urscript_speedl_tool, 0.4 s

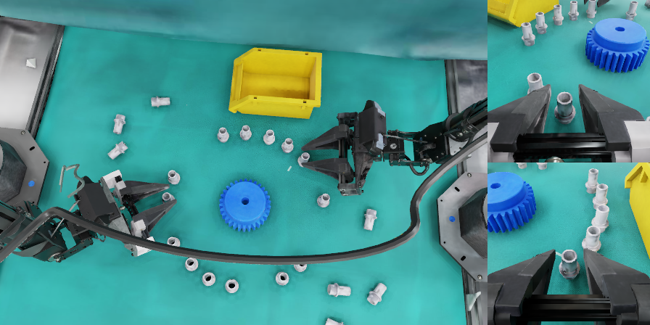R 134 762 304, -92 38 8, 9 0 100, 28. L -132 759 223, 85 22 48, 50 -1 -87, 27. Camera 801, 1 93 36, 100 -1 0

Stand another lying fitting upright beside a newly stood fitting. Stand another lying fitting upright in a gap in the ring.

speedl(in_tool([0.046, -0.012, -0.047, -0.01, -0.10, -0.14]), a=5) # right
rq_move(151) # right
speedl(in_tool([0.065, -0.012, -0.029, -0.03, -0.11, -0.06]), a=5) # left
rq_move(154) # left
